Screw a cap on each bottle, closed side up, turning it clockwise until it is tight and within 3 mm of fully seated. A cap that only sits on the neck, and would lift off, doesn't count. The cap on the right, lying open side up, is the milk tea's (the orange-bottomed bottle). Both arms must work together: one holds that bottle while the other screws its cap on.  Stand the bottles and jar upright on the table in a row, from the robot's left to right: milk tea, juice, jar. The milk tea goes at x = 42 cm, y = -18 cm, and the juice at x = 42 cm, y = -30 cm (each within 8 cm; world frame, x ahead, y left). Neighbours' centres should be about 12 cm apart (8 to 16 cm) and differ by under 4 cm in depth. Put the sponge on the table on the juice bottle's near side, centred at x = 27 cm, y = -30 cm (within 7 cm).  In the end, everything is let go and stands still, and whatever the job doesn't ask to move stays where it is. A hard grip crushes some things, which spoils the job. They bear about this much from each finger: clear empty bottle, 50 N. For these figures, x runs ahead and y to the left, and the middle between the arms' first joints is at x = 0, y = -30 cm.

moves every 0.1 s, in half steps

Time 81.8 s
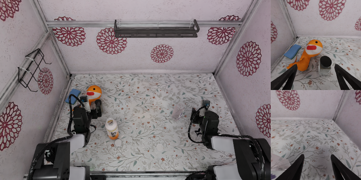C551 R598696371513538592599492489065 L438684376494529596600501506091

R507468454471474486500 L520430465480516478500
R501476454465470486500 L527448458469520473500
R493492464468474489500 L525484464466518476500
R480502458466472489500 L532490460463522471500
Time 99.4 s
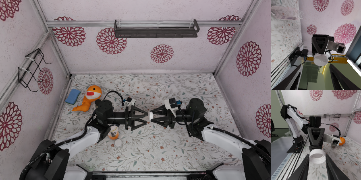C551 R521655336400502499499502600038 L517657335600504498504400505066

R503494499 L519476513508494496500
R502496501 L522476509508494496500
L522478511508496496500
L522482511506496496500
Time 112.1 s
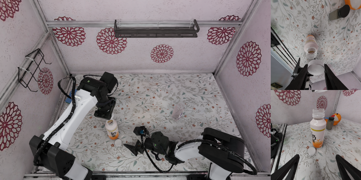C551 R495697329414529542543499590090 L472665344509599512524486596038

R503508499 L490498486494496504490
R503506499 L490498486494496504490
R503506499 L490498486494496504490
R501504498 L490498486494496504490
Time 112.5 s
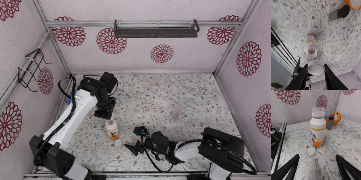C551 R495697329414530542544499590090 L471665344509599512523486596038

R501504498 L490498486494496504490
R501504498 L493496489495498503490
L494496492
L497498497
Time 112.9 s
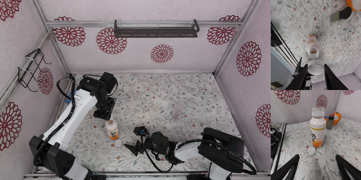C551 R495697329414530542544499590090 L471664343507599510523488597038

R482508509503500505500
R464514520505500510500
R439512532509500516500
R425496540513500523500
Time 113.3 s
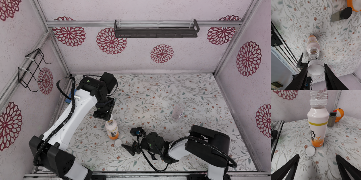C551 R489705332415531542544499590090 L471664343507599510523489597038

R438474534513500525500
R444470530513500525500
R451472526511500523500
R451480526511500523500
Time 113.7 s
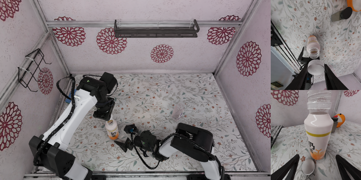C551 R480705336412521543544499590090 L470664343507599510523489597038

R461486523509500518500
R468486519508500515500
R474482515506500513500
R478480514506500513500
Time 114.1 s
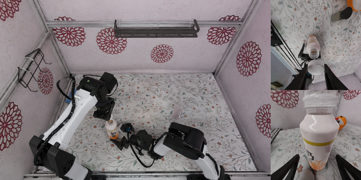C551 R475705339411516543544499590090 L471664343507599510523489597038

R482486511505502510500
R484490511505500510500
R484492511506500508500
R484490509504500508500
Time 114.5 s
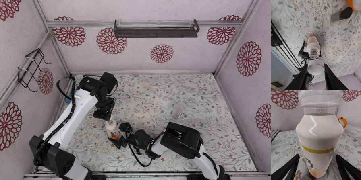C551 R472706340411513544544499590090 L471664343507599510523489597038

R489488507504500508500
R492486504504500508500
R497490503503500505500
R497492501
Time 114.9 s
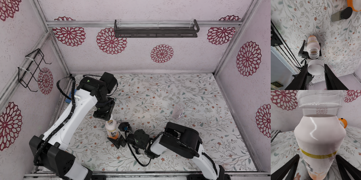C551 R471705341411512544544499590090 L471664343507599510523489597038

R497490501
R497490501
R497490501
R497490501
R499490502
R499492502
R499496502
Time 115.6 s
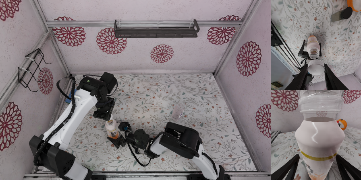C551 R471704341411511544544499590090 L471664343507599510523489597038

hold
hold
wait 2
R500500500500500500460
R500500500500500500460
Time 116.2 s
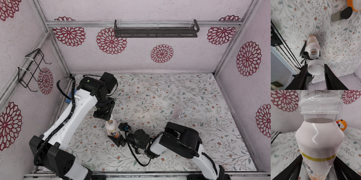C551 R471704341411510544544499590066 L471664343507599510523489597038

R502500501500500500477
R502500501500500500490
R502500501500500500490
R500500500500500500490
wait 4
L501520498492500504490
L501540498485500508490
L501548498482500511490
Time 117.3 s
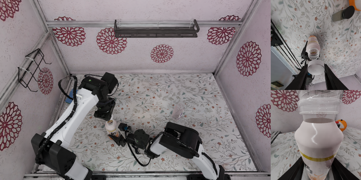C551 R471704341411510544544499590060 L471667343506600506523493597038

L497548495482498511490
L497536495487498508490
L496528494490498505490
L496524494494498504490
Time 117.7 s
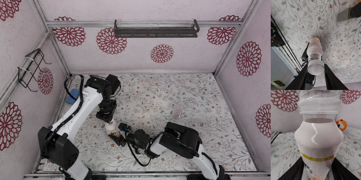C551 R471704341411510544544499590060 L471671343503600500523500597038

L496526494
L497528497
L498528499
L499528502
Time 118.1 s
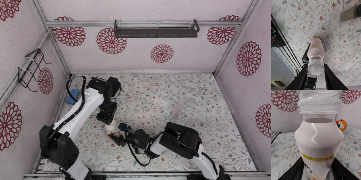C551 R471704341411510544544499590060 L471675342502600497523502597038

L497526501
L497524501
L497530501
L497536501
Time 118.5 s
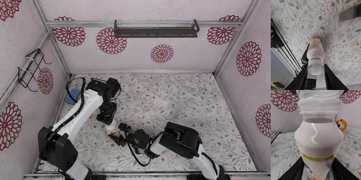C551 R471704341411510544544499590060 L471676342503600500523499597038

L498538499
L498538499494484504490
L497538501492470504490
L498538499492458504490
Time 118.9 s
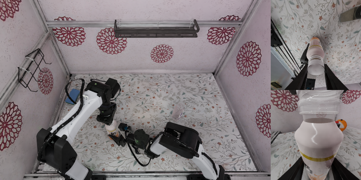C551 R471704341411510544544499590060 L471676342504600501517498598038

L498538499492452504490
L498538499492478504490
L498538499492504506490
L498538499494556506490
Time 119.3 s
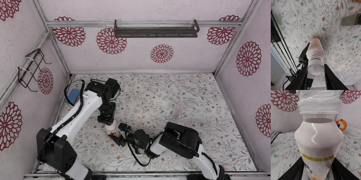C551 R471704341411510544544499590060 L471676342504600502511498599038

L498538499494600506490
L497538501494632506490
L497538501496650507490
L498534499494656506490
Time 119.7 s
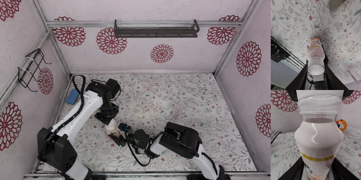C551 R471704341411510544544499590060 L471677342502600500564498577038

L500530500496660505490
L498530499496662505490
L498530499496664507490
L498530499496664507490
